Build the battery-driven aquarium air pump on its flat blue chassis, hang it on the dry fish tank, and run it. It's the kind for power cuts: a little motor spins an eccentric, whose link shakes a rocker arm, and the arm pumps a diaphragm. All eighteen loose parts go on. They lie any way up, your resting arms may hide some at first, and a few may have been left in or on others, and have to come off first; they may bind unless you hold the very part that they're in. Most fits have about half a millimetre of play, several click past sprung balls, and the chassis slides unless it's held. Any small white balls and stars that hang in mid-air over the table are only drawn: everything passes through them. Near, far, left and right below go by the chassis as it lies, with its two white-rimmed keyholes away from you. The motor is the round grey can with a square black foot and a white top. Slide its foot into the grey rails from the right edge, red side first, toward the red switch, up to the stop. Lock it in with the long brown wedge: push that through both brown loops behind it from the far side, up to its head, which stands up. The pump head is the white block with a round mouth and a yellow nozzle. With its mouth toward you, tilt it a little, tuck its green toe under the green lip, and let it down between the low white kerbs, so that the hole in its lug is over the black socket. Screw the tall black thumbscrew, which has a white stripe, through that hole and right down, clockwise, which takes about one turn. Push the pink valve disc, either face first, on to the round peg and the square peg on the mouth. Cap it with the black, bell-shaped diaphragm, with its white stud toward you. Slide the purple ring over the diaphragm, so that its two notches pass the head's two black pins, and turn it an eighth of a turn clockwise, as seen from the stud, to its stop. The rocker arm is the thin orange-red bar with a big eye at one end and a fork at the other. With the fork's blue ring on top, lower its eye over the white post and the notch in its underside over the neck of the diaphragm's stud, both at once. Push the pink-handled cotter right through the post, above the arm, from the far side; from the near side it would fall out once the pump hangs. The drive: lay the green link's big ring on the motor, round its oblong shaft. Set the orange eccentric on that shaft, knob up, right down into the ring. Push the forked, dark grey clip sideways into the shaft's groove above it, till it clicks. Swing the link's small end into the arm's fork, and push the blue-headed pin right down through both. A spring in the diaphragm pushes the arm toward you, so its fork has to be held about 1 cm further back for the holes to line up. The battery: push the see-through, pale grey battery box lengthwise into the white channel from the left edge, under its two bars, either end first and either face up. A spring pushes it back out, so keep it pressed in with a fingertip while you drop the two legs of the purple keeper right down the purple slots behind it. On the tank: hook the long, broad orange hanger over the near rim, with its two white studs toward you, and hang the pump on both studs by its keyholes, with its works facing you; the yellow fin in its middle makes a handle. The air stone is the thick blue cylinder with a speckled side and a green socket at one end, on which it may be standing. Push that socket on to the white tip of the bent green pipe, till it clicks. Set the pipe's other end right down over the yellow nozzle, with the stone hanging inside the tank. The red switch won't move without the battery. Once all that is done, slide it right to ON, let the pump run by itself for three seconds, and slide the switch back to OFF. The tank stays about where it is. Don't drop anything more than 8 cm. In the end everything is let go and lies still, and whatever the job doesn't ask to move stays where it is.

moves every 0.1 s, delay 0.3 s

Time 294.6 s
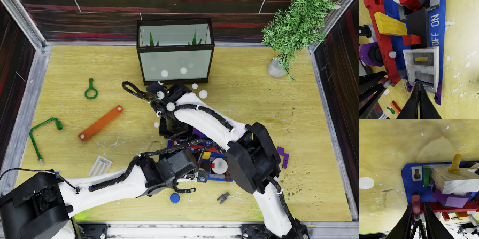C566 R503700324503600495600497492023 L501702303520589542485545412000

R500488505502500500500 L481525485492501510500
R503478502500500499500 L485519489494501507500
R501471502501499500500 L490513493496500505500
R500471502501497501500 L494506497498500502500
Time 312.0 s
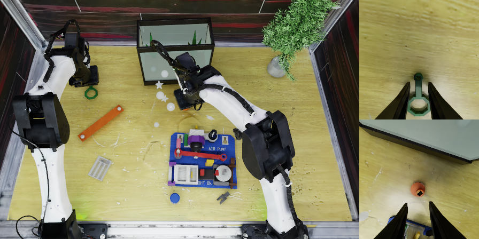C566 R512697359489596527593500538042 L418711386496596527599500515033

R501502499
R500502499
R500503499
R500503499
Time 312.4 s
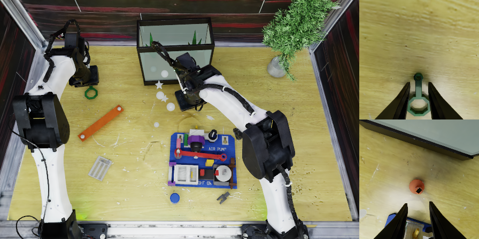C566 R513698357490596524593500537042 L418711386496596527599500515033

R499502499
hold
hold
hold
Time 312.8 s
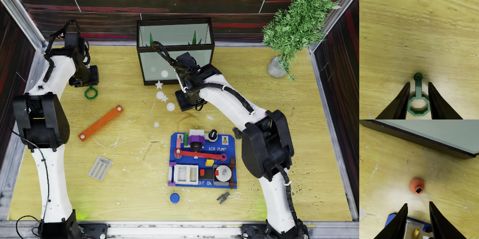C566 R513698357490597523593501537042 L418711386496596527599500515033

R499506505501501500500
R498513508501503500500
R498513508
R498514509501503500500
R498510510502503500500
R498507511503503501500
R499507509503502501500
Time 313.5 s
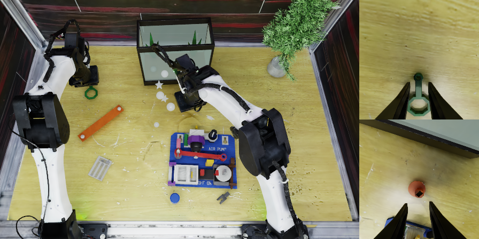C566 R512702358491597521593501536042 L418711386496596527599500515033

R500507508503502500500
R500507507
R500510505
R500511505
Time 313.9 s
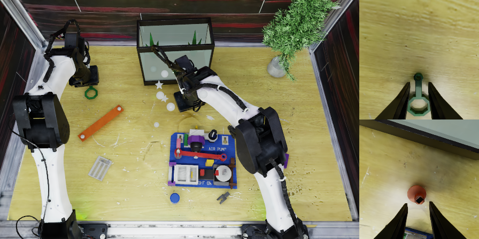C566 R512705359491597522594501535042 L418711386496596527599500515033

R501510505
R501507504
R501504504
R502503503
